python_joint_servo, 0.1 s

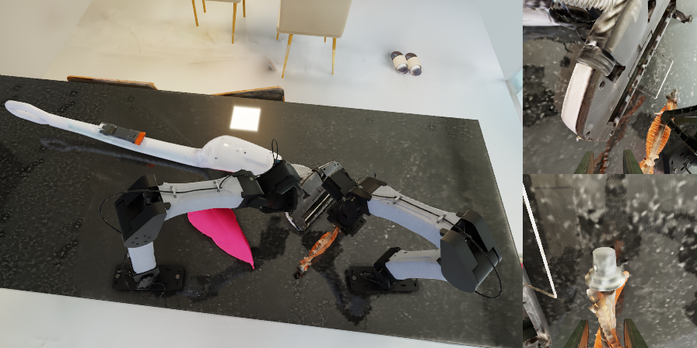R joints 40 73 41 -56 -1 85, 148 -223 62, 3 4 -100, -72 -69 -5, 28. L joints -65 104 76 -29 0 -59, 195 -73 126, 23 -51 -83, -16 -86 49, 23. Camera -198 28 989, 50 -1 -87, 0 -100 1
right.servo_j([0.690, 1.275, 0.720, -0.970, -0.017, 1.490])
right.gripper.move(0.028)
left.servo_j([-1.131, 1.813, 1.335, -0.498, 0.008, -1.036])
left.gripper.move(0.023)

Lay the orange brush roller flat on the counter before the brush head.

right.servo_j([0.701, 1.303, 0.673, -0.961, 0.016, 1.499])
right.gripper.move(0.000)
left.gripper.move(0.022)
